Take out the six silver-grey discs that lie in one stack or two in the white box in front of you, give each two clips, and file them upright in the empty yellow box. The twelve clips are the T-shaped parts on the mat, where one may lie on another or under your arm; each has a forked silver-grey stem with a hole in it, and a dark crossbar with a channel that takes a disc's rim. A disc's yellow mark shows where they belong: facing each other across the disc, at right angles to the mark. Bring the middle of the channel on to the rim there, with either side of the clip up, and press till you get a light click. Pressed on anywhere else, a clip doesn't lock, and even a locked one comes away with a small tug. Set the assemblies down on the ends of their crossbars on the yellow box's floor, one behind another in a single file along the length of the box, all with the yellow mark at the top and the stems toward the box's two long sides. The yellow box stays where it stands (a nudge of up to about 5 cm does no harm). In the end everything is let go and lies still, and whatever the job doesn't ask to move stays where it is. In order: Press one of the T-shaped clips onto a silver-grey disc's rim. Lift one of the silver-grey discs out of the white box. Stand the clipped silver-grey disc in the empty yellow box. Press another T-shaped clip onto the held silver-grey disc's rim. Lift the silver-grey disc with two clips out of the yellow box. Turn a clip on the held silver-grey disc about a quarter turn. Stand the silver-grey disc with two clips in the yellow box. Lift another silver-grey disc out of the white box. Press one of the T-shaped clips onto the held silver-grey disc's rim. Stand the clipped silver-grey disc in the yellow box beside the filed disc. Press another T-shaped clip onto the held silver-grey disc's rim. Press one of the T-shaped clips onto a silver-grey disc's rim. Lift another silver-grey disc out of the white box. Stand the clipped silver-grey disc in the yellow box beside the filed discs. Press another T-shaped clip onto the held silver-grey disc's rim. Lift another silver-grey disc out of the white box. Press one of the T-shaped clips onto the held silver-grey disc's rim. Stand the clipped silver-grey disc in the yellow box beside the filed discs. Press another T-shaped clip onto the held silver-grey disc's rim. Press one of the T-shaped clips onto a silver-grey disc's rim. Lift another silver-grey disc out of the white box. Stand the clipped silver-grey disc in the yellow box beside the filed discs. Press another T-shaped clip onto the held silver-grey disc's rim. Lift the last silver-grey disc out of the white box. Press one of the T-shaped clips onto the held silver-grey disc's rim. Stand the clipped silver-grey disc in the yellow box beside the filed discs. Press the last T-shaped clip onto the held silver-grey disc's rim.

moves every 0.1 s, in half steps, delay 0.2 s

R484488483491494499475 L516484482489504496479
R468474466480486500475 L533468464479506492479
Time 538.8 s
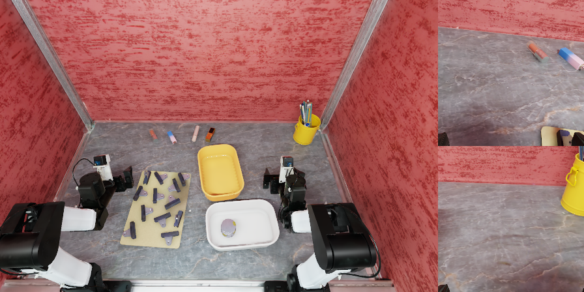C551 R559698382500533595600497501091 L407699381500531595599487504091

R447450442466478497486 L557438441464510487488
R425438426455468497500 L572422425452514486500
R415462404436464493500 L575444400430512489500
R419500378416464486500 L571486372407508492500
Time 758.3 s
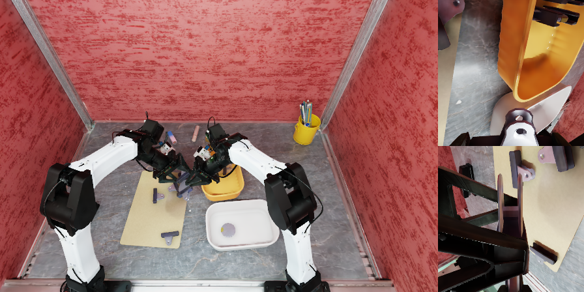C551 R475688359427564476567574495007 L471694368565576498573439530058

R498496510503506497494 L498502496496500502490
R498496512503506497494 L499502494
R498496512501506497494 L501500491496504502490
R499496513503508497494 L503500488496506500490
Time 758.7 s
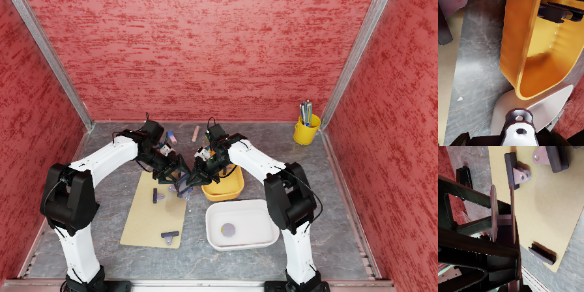C551 R475689360428565477568573493007 L470694367564577497574440530058

R499498513502508495494 L504498485496506500490
R502502519507506497494 L506498482492508497490
R502502525512506497494 L508496477487508495490
R504506529513506494494 L506494473487506495490
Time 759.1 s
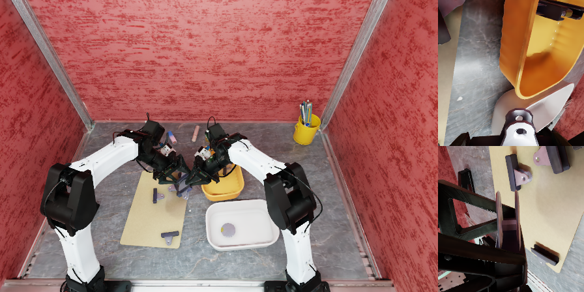C551 R475689360427565477568573491007 L471694367564577497574439529058

R505506533513508494494 L508492473487504495490
R504504531510510493494 L508494473490502498490
R503502532510510493494 L510494472490502498490
R502502525509508496494 L506494478492502497490
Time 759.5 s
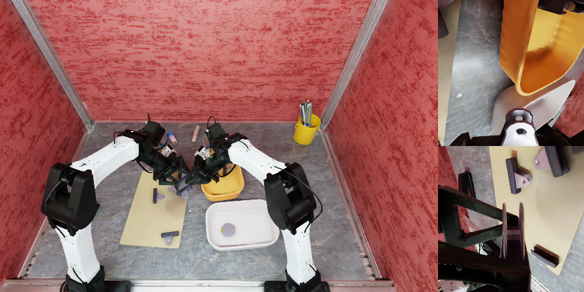C551 R475689361427565478568573491007 L471694366565576494574439529058

R502500519508504499494 L502494484493502499490
R502498519511502500494 L502492484491502499490
R502500519511502500494 L502492484491502499490
R502500519510502498494 L502492484491502499490
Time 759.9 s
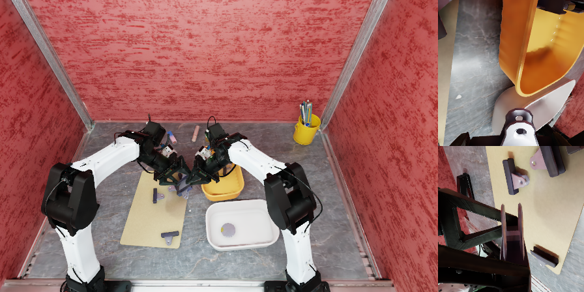C551 R475689361428566479569572489007 L471694366565576495574439528058

R502500519510502498494 L502492484491502499490
R502500521510502498494 L502492484491502499490
R502500519510502498494 L502492484491502499490
R500500520511502500494 L502492484493502499490
R501502517510502498494 L502496484493502499490
R501502517508502499494 L503496486492502497490
R501502517508504499494 L503496486492500497490
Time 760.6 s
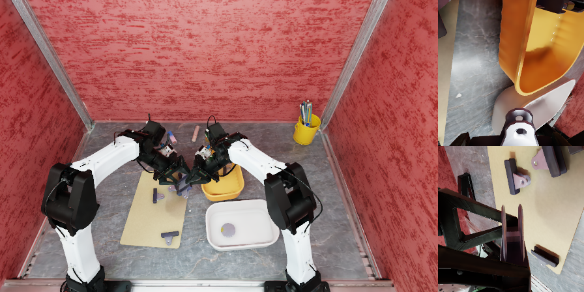C551 R475688361428566479569572490007 L471694365564576494574439528058

R501504517508504499494 L503498486492500497490
R501504517508504499494 L503498486492500497490
R501504517508504499494 L503498486492500497490
R502502506504502498494 L500500496497500499514
R501500493499500498494 L499502507500500500512
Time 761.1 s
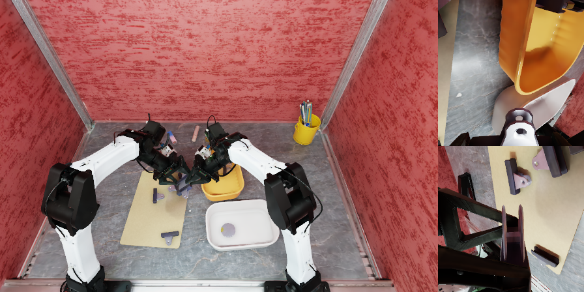C551 R475688361428566479569572490007 L471694365564576494574439528058

R502500495 L501502506500500500511
R498496490 L506500508
R495494489 L493486514508502499500
R495494489 L479468518512504497500
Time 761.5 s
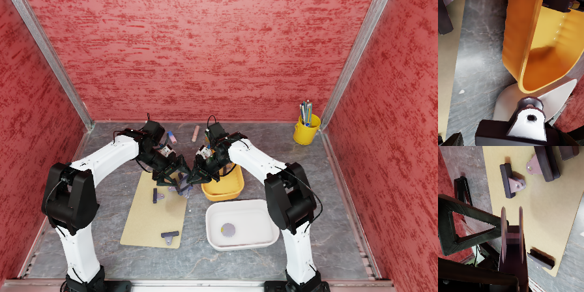C551 R475689362429568481570571491007 L470694365563577493575441530069

R495494489497498503494 L456466519520514507500
R494492487496498506494 L438470522530524513500
R509492490511486500494 L426492521539540525510
R524494494527474493494 L413516524547552534510
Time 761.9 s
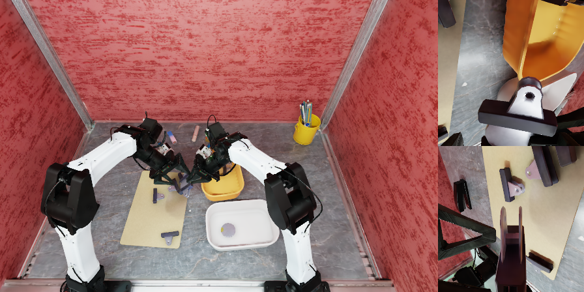C551 R475689363429568483570571492007 L467689364563577490577441525069

R542496506553454482494 L406536529554564544505
R556492519575438472494 L403550537557572552500
R575496522585416459494 L401558543554576555500
R590510518587400445494 L400560545550578555500
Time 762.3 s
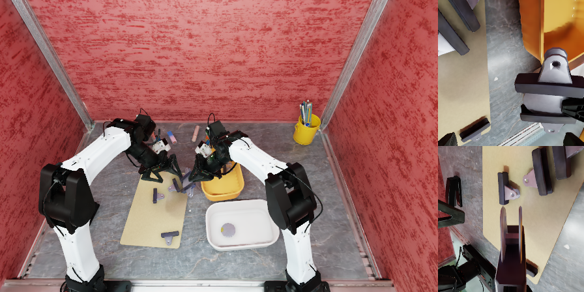C551 R478689365434574487573568513007 L458689364551585489586448498078

R598516517579392436494 L403560544543578554500
R603524517570390429494 L407558542538578553500
R597522519558388427494 L410558539531580552500
R593516519549386427494 L411560536527580552500
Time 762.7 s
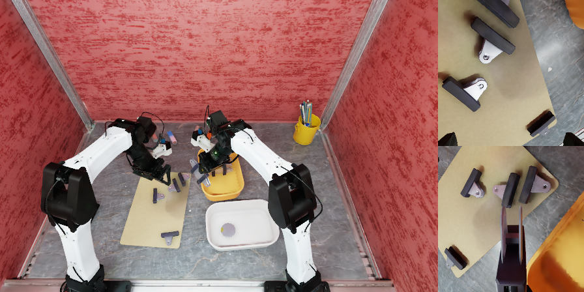C551 R488687371454589502565532569007 L448695365529595490585470457078

R579512521539390433494 L412562533519580550500
R567512519530396437494 L415560534514580548500
R550522515515418450494 L425554539512574543500
R538530512505440461494 L431550538508568540500
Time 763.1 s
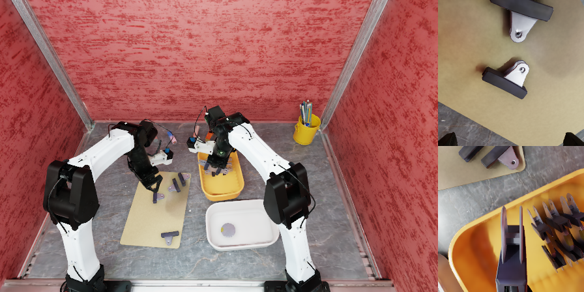C551 R498688378480597514524491597007 L437701366506599489566488426078

R527532502497464473494 L445540534509552531500
R520530496495480483494 L456532534508538525500
R515518489493490488494 L468524533510524518500
R512512486492494492494 L475520533513514514500
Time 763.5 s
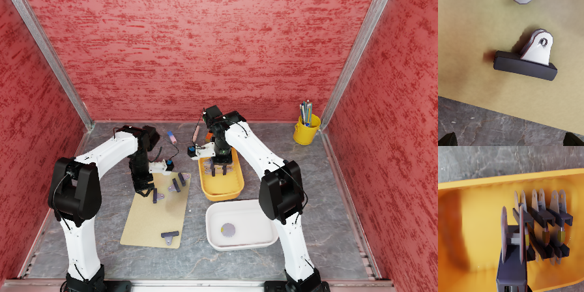C551 R502691382492598518494482598007 L431706367490599488541494409078

R510512483491496493494 L478518531512508512500
R508510483491498495494 L482518529513504510500
R508510483491498495494 L484516529513502510500
R508510483491498495494 L484516529512502508500
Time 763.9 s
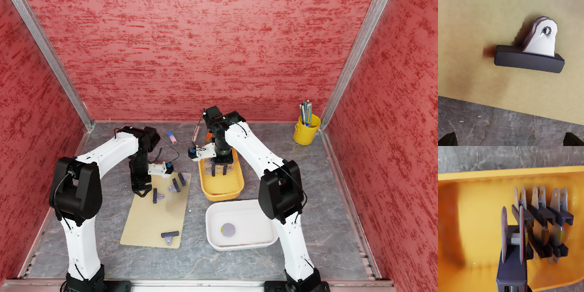C551 R503692383493598518490481598007 L429707368486598489535494406078

R508510483491500495494 L485514526512500508500
R507508486492500497494 L490512522509500505500
R504506489495500498494 L493506514505500502500
R501502493 L498502510
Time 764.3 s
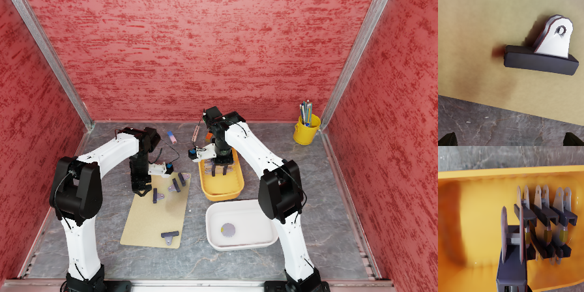C551 R503693382494598517489483598007 L428708370483598492533498406078

R500500496
hold
hold
hold
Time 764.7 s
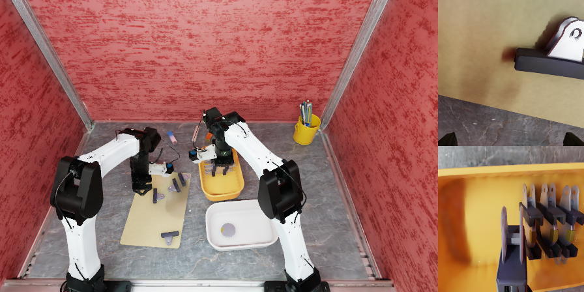C551 R504693381495599515489484598007 L428709371482598494533500406078

R500524500491500495494
R501546502483498492494
R499574507479498492494
R499590509478498494494
R500574504481500497494
R496550506487500501494
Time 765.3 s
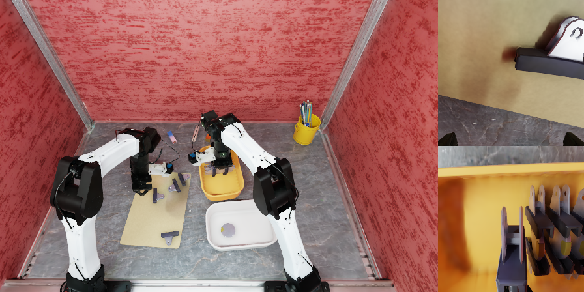C551 R504701382499600508488492599007 L428709371482598494533500406078

R491522508495498504494
R490508507499498507494
R491500504501498506494
R492498506
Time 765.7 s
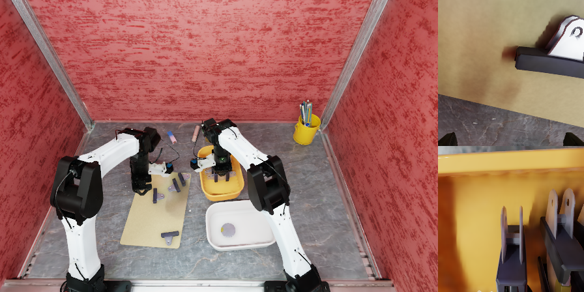C551 R505711382502600500489500599007 L428709371482598494533500406078

R493498503
R493498503
R493498503
R493498503
R494498502
R495498504
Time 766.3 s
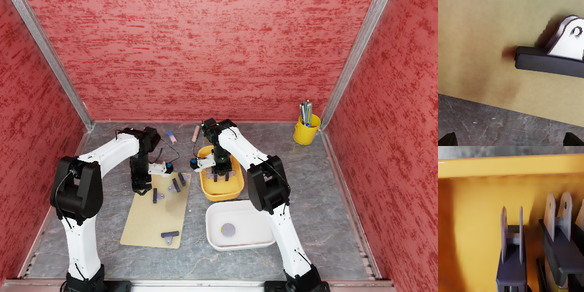C551 R504711383501600500488500599007 L428709371482598494533500406078

R497498503
R497500503
hold
hold
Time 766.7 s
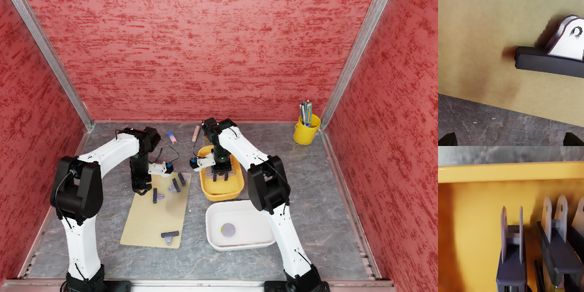C551 R504711383499600501488499599007 L428709371482598494533500406078

hold
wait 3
R500500500500500500514
R500500500500500500512
R500500500500500500509
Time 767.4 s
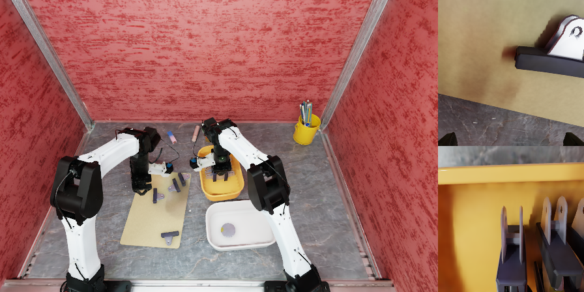C551 R504711383499600500488499599008 L428709371482598494533500406078

hold
hold
hold
hold
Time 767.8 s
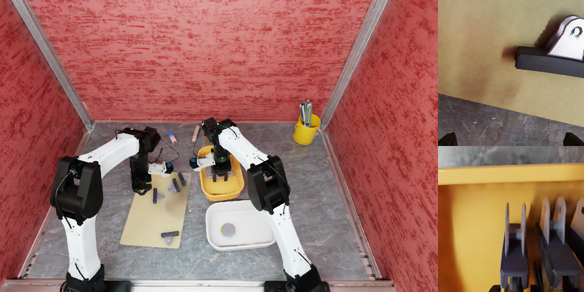C551 R504711383499600501488499599018 L428709371482598494533500406078

hold
R500484500503500501500
R500468500505500502500
R500444500511500504500
R500422500514500507500
R501398497519500509500
R503376497523500512500
R507388480520514511500 L507500497
R509412461515528509500 L513500494500504500500
R513458423504564509540 L523500492500506500500
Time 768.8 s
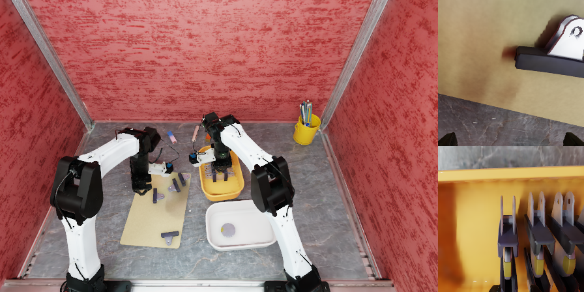C551 R503702384495600508488492599018 L428709371482598494533500406078

R513490399498594510540 L530500489500510500500
R508492386498620512529 L540500487500512500500
R499480392506636513509 L541500484500512500500
R501470400510646513505 L539500485500512500500
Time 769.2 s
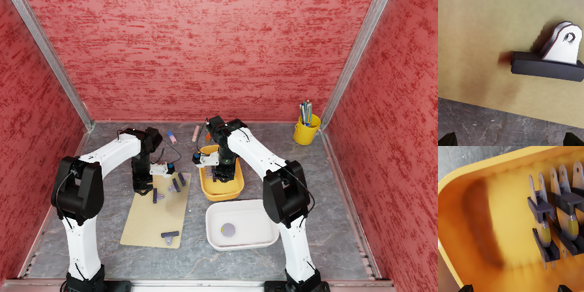C551 R507698371496600506517495598059 L430709371482598494531500405078

R507470399512650512500 L537500484500512500500
R512492397512650512500 L537500484500512500500
R515514393511648511500 L537500484500512500500
R515540398511638511500 L535500485500510500500
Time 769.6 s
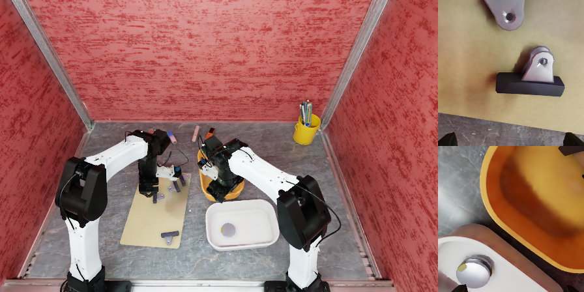C551 R506697352498600507573497568065 L436709369482598495524500403078

R513556408511628511500 L533500486500510500500
R508548438513598510500 L526500489500508500500
R506534463515572509500 L519500489
R499508494518546507500 L512500493
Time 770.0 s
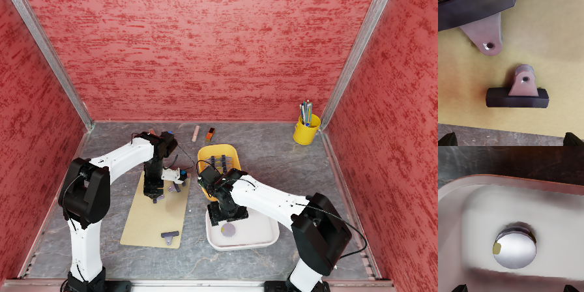C551 R509705332503600505599496515065 L441709368482598496519500402078

R499496507518528506500 L508500494
R501488513517516504500 L507500495
R505488511514508503500 L507500495
R508488508513506501500 L507500495
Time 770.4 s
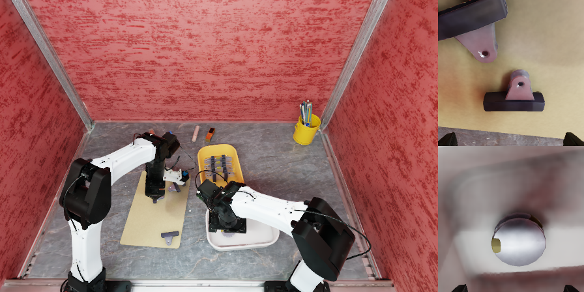C551 R509709329502600506600498493065 L442709367482598497517500402078

R509488507513504499500 L505500496
R509490505510502498500 L503500497
R506496504506500498500
R504502500
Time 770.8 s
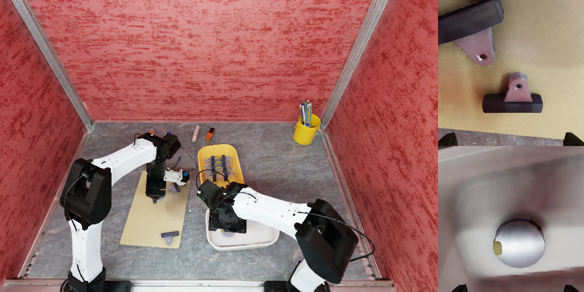C551 R509708330501599510599500490065 L443709367482598497516500401078

hold
hold
hold
hold
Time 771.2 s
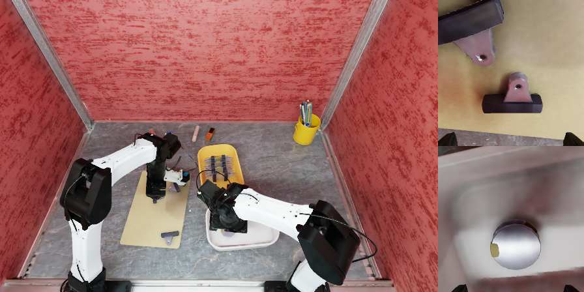C551 R510708330503599512599499489065 L443709367482598497517500401078

R502518504501496502500 L497518499
R504538505498492501500 L496536500
R505552507498492501500 L496550500500502500500
R500554511499490503500 L495556504
R493552514499492503500 L498552510
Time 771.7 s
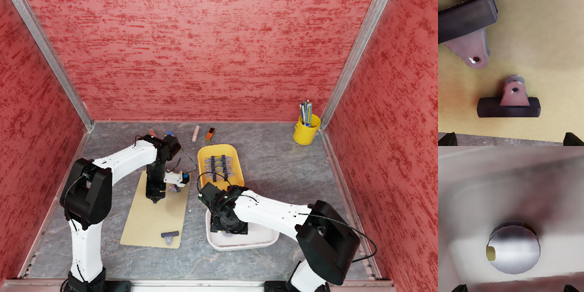C551 R511711329503599512600499491065 L442711366481598496517499401078

R491546515 L498548512
R489534511 L498536512
R494526507 L497526508
R497520503 L498518505
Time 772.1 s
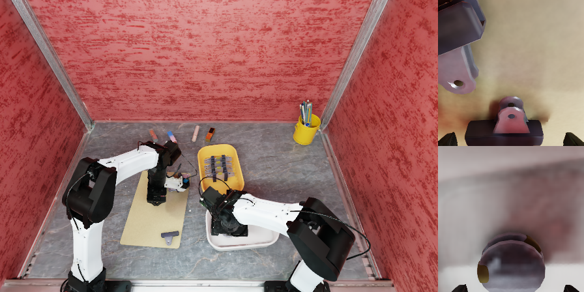C551 R510717330502599513600499494065 L442718365481598496517499401078

R501516502 L498514505
R502514499 L498510505
R502514499 L497508503
R504514498 L497510503
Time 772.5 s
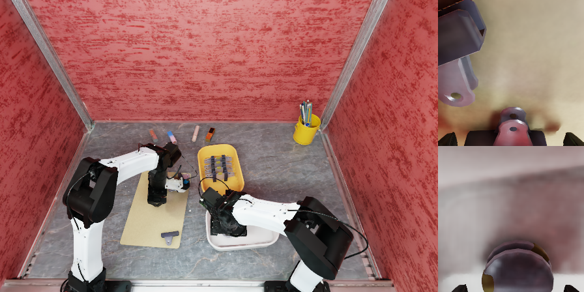C551 R510718331501599514600500495065 L442720366482598497517500401078

R504514498495500498500 L496508502
R504512498 L496506502
R501506497 L496504502
R499502498
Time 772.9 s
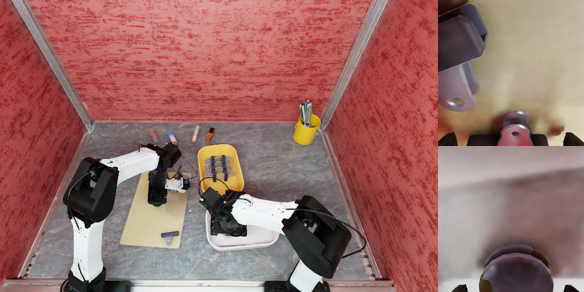C551 R510720331502599514600499495065 L442721366482598497516500401078

hold
hold
hold
hold
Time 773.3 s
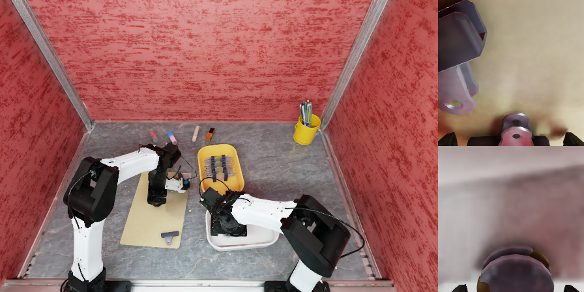C551 R510720331501599512600499495065 L442721366482598497516500401078

R500500500500500500478 L500500500500500500460
R500500500500500500478 L500500500500500500460
R500500500500500500488 L500500500500500500460
R500500500500500500494 L501500497500500500460
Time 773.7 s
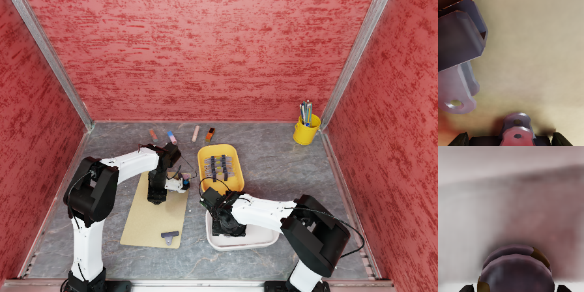C551 R510720331501599512600499495053 L442721366481598497516500401059

R500500500500500500494 L501500497500500500460
R500500500500500500494 L501500497500500500460
R500500500500500500504
hold
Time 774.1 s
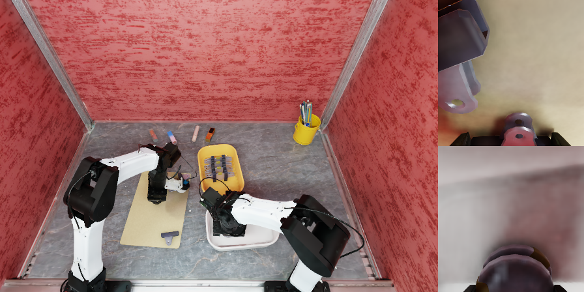C551 R510720331501599512600499495050 L442721366481598497516500401058

R495474504503500501500 L503476503503500497490
R491450508503500503500 L508454508507500495490
R491412508504498505500 L513426499510500483490
R492380506503496507500 L520398491514500472490
R490376507506486519500 L532384482523502451490
R489390505505476526500 L538390471526504439490
R480418509508458540500 L549406466529510426490
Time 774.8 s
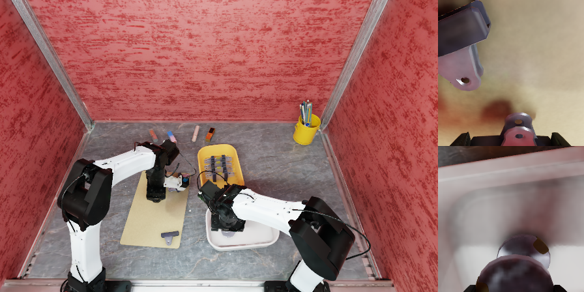C551 R508710333498599514600502496050 L443714365488599500516502401058

R461434517516442552500 L566414476533516420490
R440438523530426565500 L582406493544524414490
R424438526542414573500 L590394507553530410490
R408424535563408580500 L587386506558534412490
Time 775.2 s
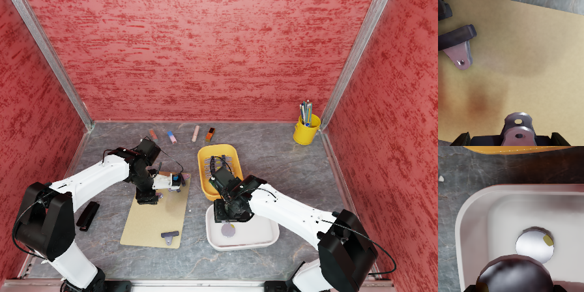C551 R507699335478596515597520512050 L446703357518598511516508402058

R396404547580406585500 L581382500560536416490
R401398549592408582500 L573380493562540421490
R408392548600412577500 L569378488562542426490
R419392544609418571500 L563376484566544430490
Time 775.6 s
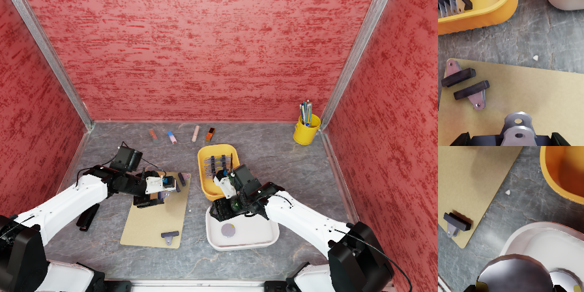C551 R499695339442580518574542552050 L454693354555580525510523403058

R425398539615422566500 L561372480567546434490
R432404534621428559500 L557372476572548439490
R435404530627432557500 L554368475575550442490
R439398526635436555500 L550370470577552447490
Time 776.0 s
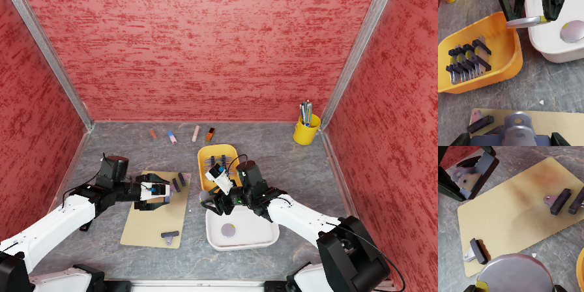C551 R490688345415549520537529588050 L461683350579553529505542409058

R444398522641440555500 L544372466581552450490
R449400518646444551500 L540380467579550455490
R450396515651448548500 L537388469579548460490
R451394519643456545500 L529416487564538471490
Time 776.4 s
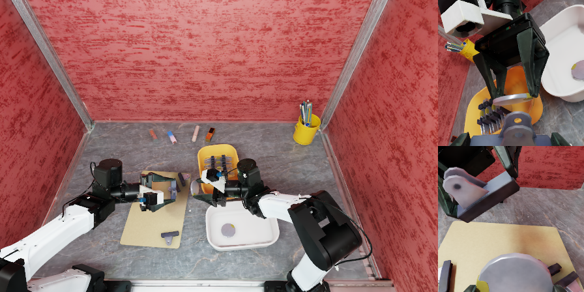C551 R482684351403521512508484598050 L468672346594526522500565424058

R458404518632464539500 L523446503548530480490
R472428510600474531500 L513466510533520486490
R480446504575482522500 L510470513527512491490
R490462498548488514500 L505460507525508492490
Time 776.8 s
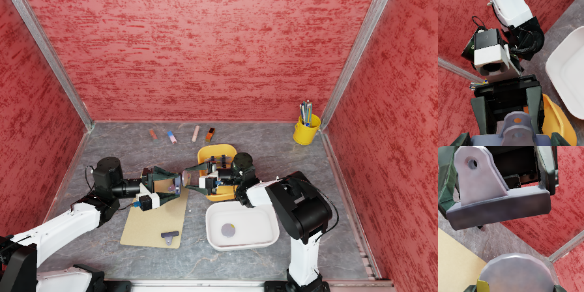C551 R475676357400500497498431572050 L472666346599511510498579439058

R494470496530494509500 L504456505523506492490
R497476497518496507500 L502456504521506493490
R497480499511498506500 L502460504519504494490
R497480499509498505500 L502462504517504495490
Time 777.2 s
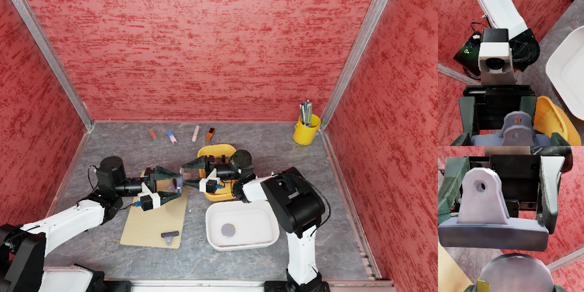C551 R473673357401495490499417556050 L473667347599509508497581441058

R497482499509498505500 L502464504515502496490
R497486499506498504500 L501468502513502494490
R498490501 L500480500509502496490
R498496501 L499488498
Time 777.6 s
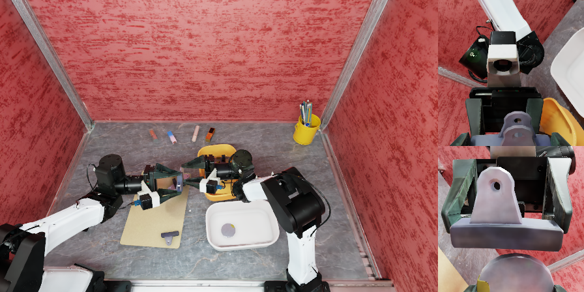C551 R473671357401494490500415553050 L473664348599507507498583445058

L499494498
hold
hold
hold
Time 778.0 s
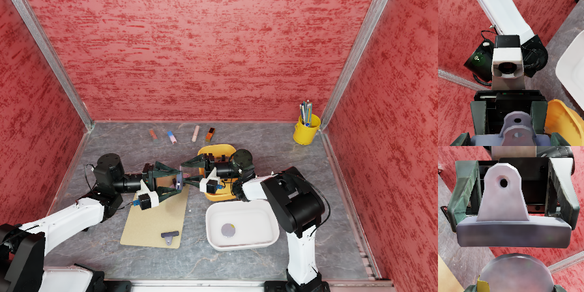C551 R473670357401493489500414551050 L473662348600506506498585448058

R499500498 L499498503
R498500496 L499500503498496501490
L500500504
R500500496500498500500 L500502504
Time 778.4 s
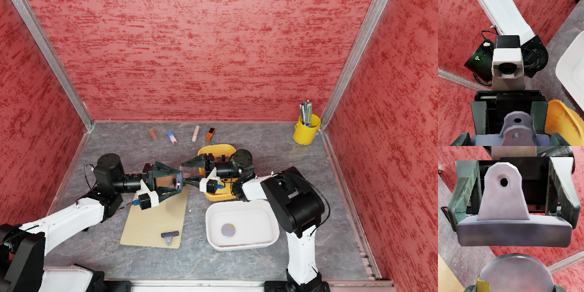C551 R473670357401493489500414551050 L473662348600506506498585448058

L501504506
L501504506
R500498496 L499506507499494503490
R500496496 L499508509499494503490
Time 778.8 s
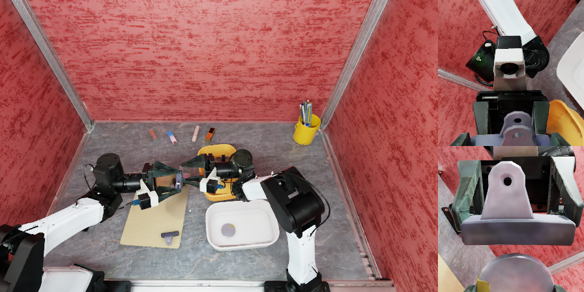C551 R473670357401493488500414552050 L473661348600506506499586448058

R499494494501496502500 L500510511499492503490
R501492491 L500510511499492503490
R500490489503494501500 L500510511502492504490
R498492490503494501500 L499512509502494504490
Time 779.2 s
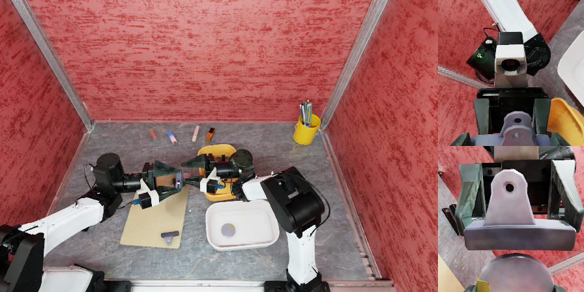C551 R473670356401493488500414552050 L473662349599506508499585448058

R498490486503492503500 L498514512499494503490
R497488482506488504500 L497514514499494503490
R497488477508488503500 L497516519497490503490
R495486474509490501500 L497520523496486506490
